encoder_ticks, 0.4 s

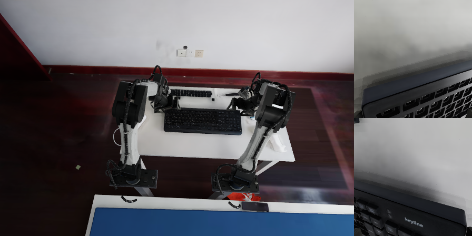R joints -18 123 82 -52 -28 -17, 382 -269 49, 10 46 -88, 0 -89 -46, 94. L joints -11 118 72 -34 26 -14, 378 83 46, 8 -46 -88, 0 -89 46, 94. Camera -198 30 952, 50 2 -87, 5 -100 1
1848,3451,2982,1456,1733,1851,94,1925,3385,2867,1663,2340,1885,94

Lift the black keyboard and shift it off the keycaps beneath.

1864,3432,2984,1421,1672,1854,94,1908,3377,2903,1635,2397,1882,94
